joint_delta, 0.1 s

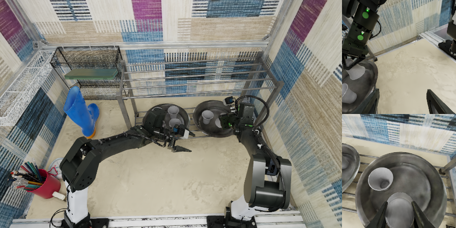R joints -11 89 59 -7 -20 -16, 447 -331 166, 79 19 -58, 25 -97 2, 36. L joints -43 115 82 3 55 42, 287 -148 193, -19 -94 -28, -93 27 -26, 68. Camera -111 -64 885, 63 0 -78, -2 -100 -1

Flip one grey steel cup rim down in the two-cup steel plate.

R516582562516611598493 L500500501500500500500
